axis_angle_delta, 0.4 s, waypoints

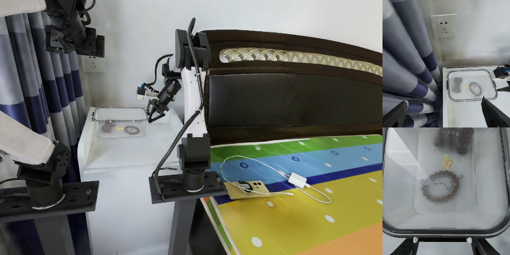R 387 -93 64, -4 57 -82, 100 6 0, 61. L 274 129 324, 84 2 -54, 1 -100 -1, 92. Camera -413 -2 431, 84 -31 -44, -28 -95 14

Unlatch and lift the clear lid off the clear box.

right position: 0.0 0.1 0.0; rotation: -0.05 0.74 -0.67 0.3; gripper: 5.0
left position: 0.0 0.0 0.0
